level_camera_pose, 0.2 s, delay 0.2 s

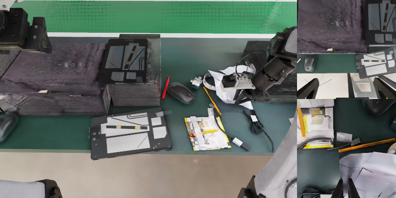R 304 503 422, -33 94 7, -5 -9 99, 9. L -266 243 353, 3 87 50, 100 -2 -2, 92. Camera 567, 0 76 65, 100 0 0
R576626355467594507495491599009 L433561338503587550600498498092

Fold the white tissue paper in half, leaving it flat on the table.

R575615361450584522517484597000
